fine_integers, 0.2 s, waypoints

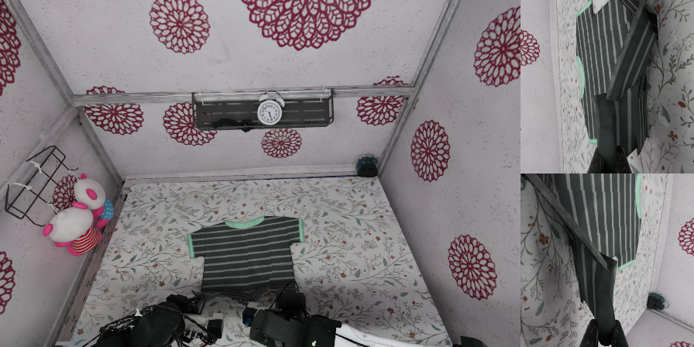R 191 -105 152, 77 5 -64, 64 -1 77, 11. L 190 118 153, 70 -44 -56, -62 2 -78, 11. Camera -61 -44 887, 69 -1 -72, -3 -100 -2
19097,-10525,15195,16986,17228,8529,1139,18953,11786,15271,-15578,19945,-12570,1137

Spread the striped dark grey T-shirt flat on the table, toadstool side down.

16725,-12085,11899,17283,17303,7375,0,16874,12731,12016,-16649,20010,-11821,0
